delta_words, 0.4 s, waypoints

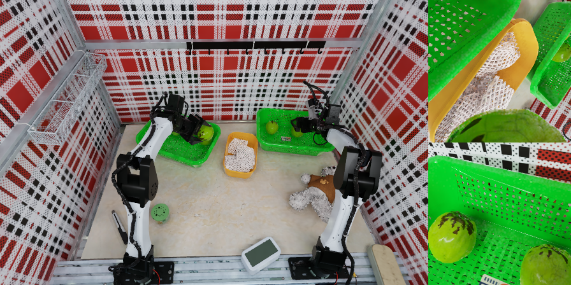R 415 726 759, -26 54 80, 96 12 24, 80. L -41 686 647, 66 67 34, 47 -72 50, 70. Camera 883, 0 76 65, 100 0 0

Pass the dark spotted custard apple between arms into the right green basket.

R left 99 up 67 near 68 tipaway 9 ccw 32 tipleft 8 open 7 L right 120 up 63 away 13 tipaway 19 cw 21 tipright 18 close 41
